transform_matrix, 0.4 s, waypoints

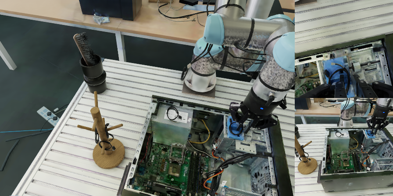R 343 137 185, 0 0 -100, 19 98 0, 20. Camera 752 -74 742, -62 -16 -77, -25 97 0
matrix: -0.983 0.185 0.005 0.343 0.185 0.983 -0.002 0.137 -0.005 -0.002 -1.000 0.185; gripper: 0.020

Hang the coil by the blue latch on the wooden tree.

matrix: -0.983 0.186 0.005 0.351 0.186 0.983 -0.003 0.119 -0.006 -0.002 -1.000 0.216; gripper: 0.000
